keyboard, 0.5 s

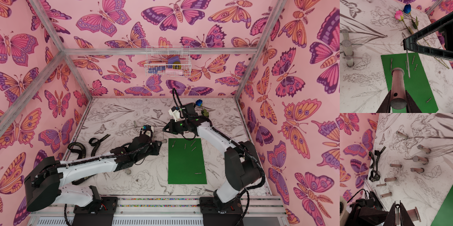R -32 699 453, -79 58 18, 61 75 27, 6. L -61 728 388, 52 57 63, 84 -48 -27, 19. Camera 882, 0 78 63, 100 1 0

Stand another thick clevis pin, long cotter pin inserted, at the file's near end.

R> x6 L> f1 w1 x19
